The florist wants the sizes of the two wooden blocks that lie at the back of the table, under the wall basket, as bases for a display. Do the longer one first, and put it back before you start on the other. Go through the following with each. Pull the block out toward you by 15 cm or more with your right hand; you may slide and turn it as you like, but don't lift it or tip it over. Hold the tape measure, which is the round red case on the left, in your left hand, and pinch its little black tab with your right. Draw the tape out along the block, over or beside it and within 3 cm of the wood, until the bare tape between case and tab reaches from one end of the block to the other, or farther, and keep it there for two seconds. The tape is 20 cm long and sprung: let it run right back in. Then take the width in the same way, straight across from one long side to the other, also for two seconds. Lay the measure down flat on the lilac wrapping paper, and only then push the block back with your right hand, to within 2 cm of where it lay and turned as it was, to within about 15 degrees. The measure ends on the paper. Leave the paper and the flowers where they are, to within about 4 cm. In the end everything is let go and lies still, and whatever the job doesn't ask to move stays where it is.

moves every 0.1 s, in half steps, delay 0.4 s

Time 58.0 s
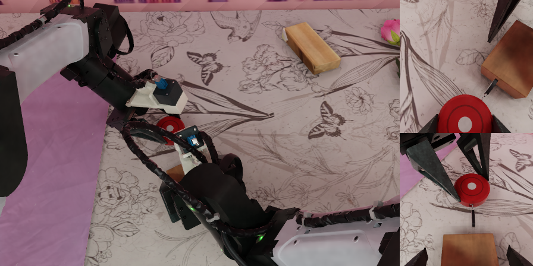C558 R485662335459549577589501546077 L478663354565572476460506409050

R482462528513502509500 L501494489493500498490
R484462524513502509500 L499498493
R486466523511502506500
R487468522511502506500
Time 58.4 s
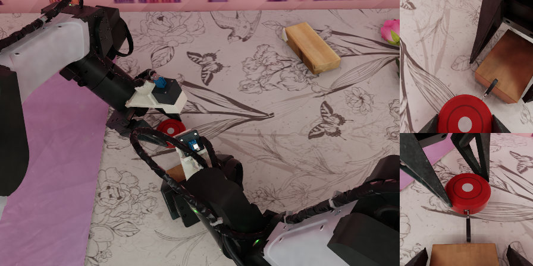C558 R485667338459545579589500546077 L478661352567569472459503409050

R489470520510502505500
R492476518508502503500
R498486513505502503500
R500494506
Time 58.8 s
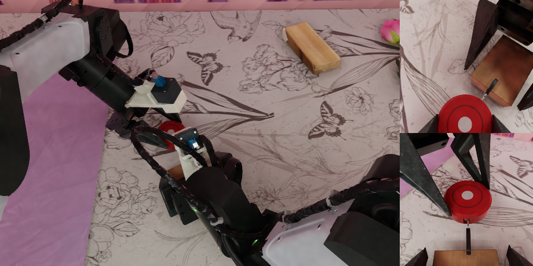C558 R484665339458543580589501546077 L478661351568567470459501409050

hold
hold
hold
R499500498500500500460
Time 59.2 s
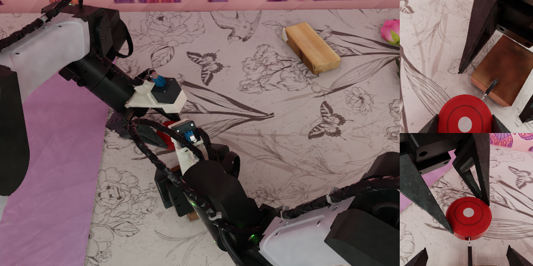C558 R482662341457539582589501546077 L478661351568567470459501409050

R499500498500500500460
R499500498500500500460
R499502498500498500462
R499500498500498500472
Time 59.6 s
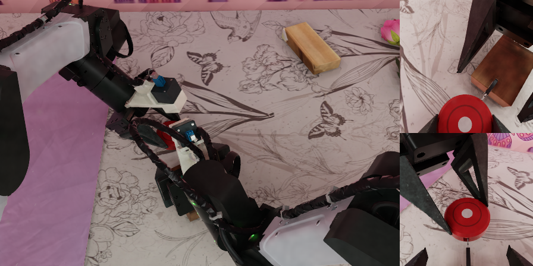C558 R483662342458538582589501545067 L478661351568567470459501409050

R499500498500498500495
hold
hold
hold
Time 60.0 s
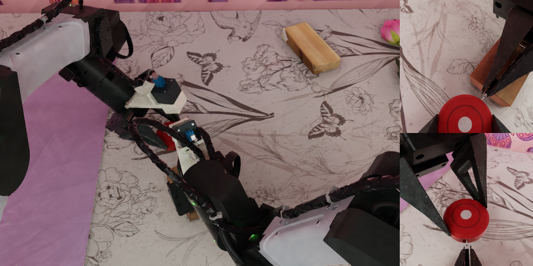C558 R483662342458538582589501545004 L478661350568567470459500409050

R505498488
R510494478
R527488448
R544480422
R557486395497502500498
R561494384
R555500395 L497502503
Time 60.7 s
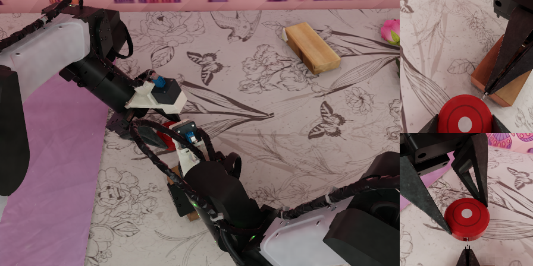C558 R483662341457538582589500546003 L478661351568567470459501409050

R548506409 L497502503
R533504440
R524502461
R516498478
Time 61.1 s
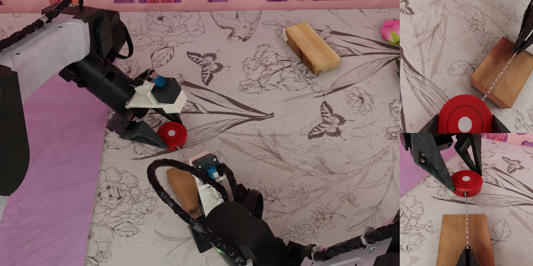C558 R491662325458539582589500546003 L479661350568566470459500409050

R514498485
R511498488
R509498489
R509498489
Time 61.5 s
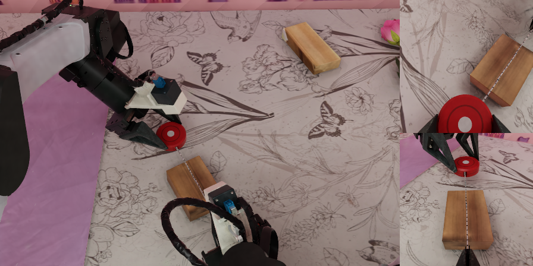C558 R495663316458538582589500546003 L478661350567567470459500409050

R511498491
R509498492
R506498498
hold
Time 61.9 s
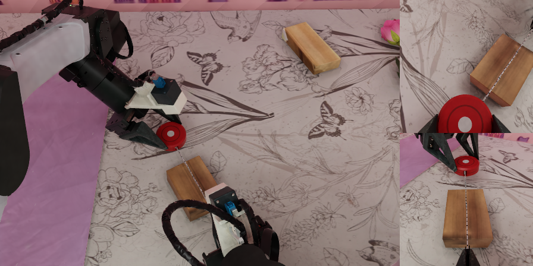C558 R496663316458538582589500546003 L478661350567567470459500409050

hold
hold
hold
hold
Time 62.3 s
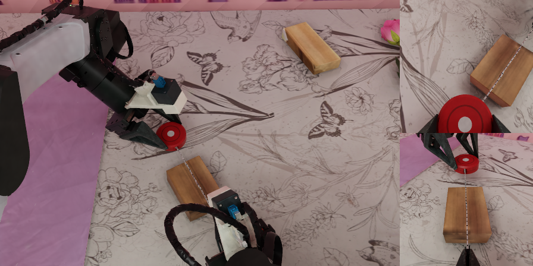C558 R497662315457539582589500546003 L478661350568567470459500409050

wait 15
R499500498498502501540
R499500498498502501540
R499500498500500500536
R495502497499496498512 L500498497
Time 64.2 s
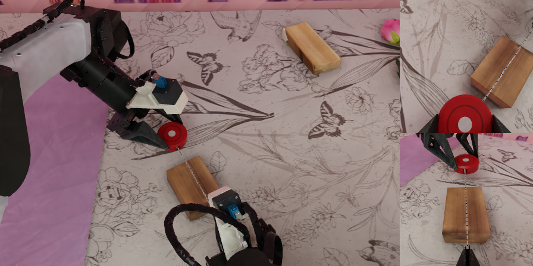C558 R497662315458539582589500546002 L479661350568567470459500409050

R495502497499496498506 L502498496
R493502495 L502498496
R492500497 L500498494
R493500498 L500498494
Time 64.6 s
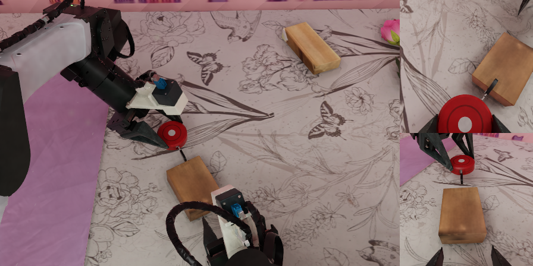C558 R498662315460538583590501543049 L479661351567568471458503409050

R496490501500490500500 L493492492496490501490
R501480504501484502500 L488486489496484501490
R510466512503464500500 L470472478497464500490
R524464519503448497500 L458456478503448497490
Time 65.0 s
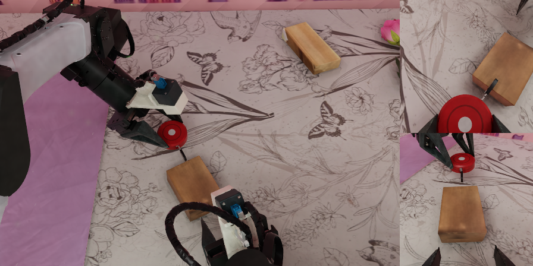C558 R498663315460539583590500543052 L479661351567568471458503409050

R524474522503426495500 L449454478507428496490
R507486515505408493500 L451462489512416495490
R490504501503394492500 L461480491513408494490
R478514487503384492500 L468492496512404495490
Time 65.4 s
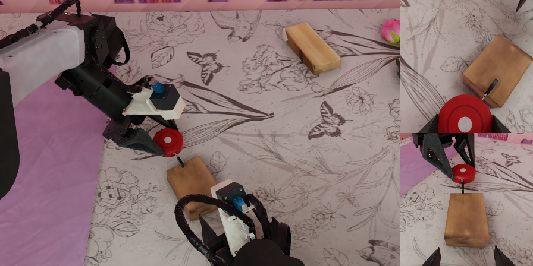C558 R498658317452538579586503551052 L476661346568568473466496406050

R463508485503380497500 L474494501513402497490
R462510483502378499500 L478490505516398497490
R462518475497380497500 L486484502517396498490
R467522471495382497500 L493480498519396497490
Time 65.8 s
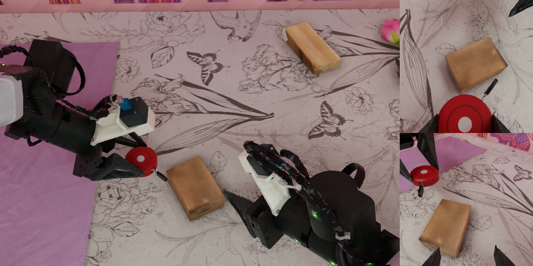C558 R505654326430539560566501575052 L467656334572569500505494400050

R469528464490386498500 L497478497517392496490
R475532458483392496500 L497480497516390494490
R483536446476406497500 L501488507516398494490
R487532445473418497500 L502494517518406493490
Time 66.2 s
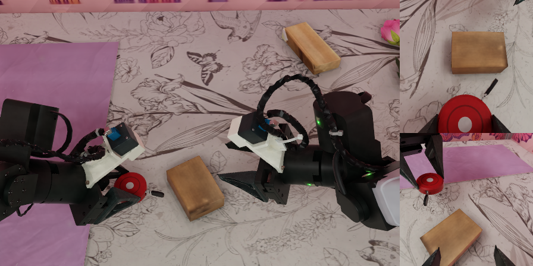C558 R499652334410538520520494598052 L464658324563572530548495412050

R479524436473436499500 L502502536518426493490
R474516427472452501500 L505508546519444491490
R467512412470470499500 L502506548518460490490
R464512412470484499500 L506494547521472490490
